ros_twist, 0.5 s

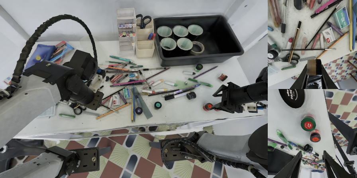R 170 -376 73, 13 22 -97, -90 44 -2, 55. L 207 124 82, 5 -11 -99, -46 -89 7, 29. Camera 47 -2 564, 39 -7 -92, -10 -99 3

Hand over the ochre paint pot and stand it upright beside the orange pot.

right_twist: {linear: {x: 0.087, y: 0.171, z: 0.071}, angular: {x: 0.16, y: -0.03, z: 0.60}}
right_gripper: {position: 0.056}
left_twist: {linear: {x: 0.040, y: -0.141, z: 0.061}, angular: {x: -1.06, y: -0.15, z: 0.59}}
left_gripper: {position: 0.023}
